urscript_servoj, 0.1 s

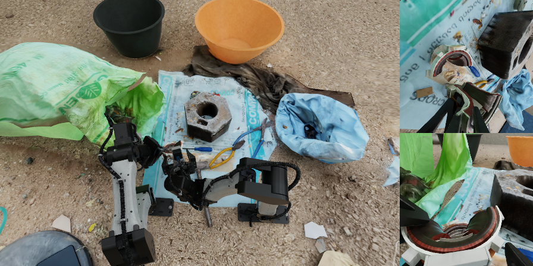R joints 84 102 39 36 63 23, 186 129 114, 93 32 -21, 33 -94 2, 82. L joints 17 44 40 -63 36 -44, 183 184 148, 48 -46 -75, 62 -42 66, 13. Camera -159 35 894, 50 1 -87, 6 -100 2
servoj([1.4680, 1.7768, 0.6869, 0.6212, 1.0964, 0.4020]) # right
rq_move(33) # right
servoj([0.3038, 0.7651, 0.7068, -1.1055, 0.6233, -0.7655]) # left
rq_move(219) # left

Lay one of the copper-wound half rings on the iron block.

servoj([1.4421, 1.7939, 0.7168, 0.6609, 1.0435, 0.3716]) # right
rq_move(30) # right
servoj([0.3030, 0.7617, 0.7044, -1.1136, 0.6235, -0.7669]) # left
rq_move(255) # left
